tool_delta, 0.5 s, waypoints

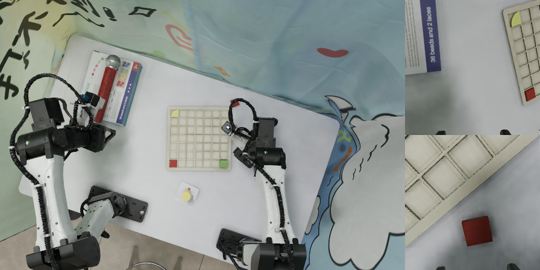R 140 982 4, -13 98 14, 64 -2 77, 43. L -275 862 45, 41 89 19, 89 -34 -29, 39. Camera 1034, 0 100 4, 100 0 0

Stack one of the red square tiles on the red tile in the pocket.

R505507516501504479501 L500500500500500500501
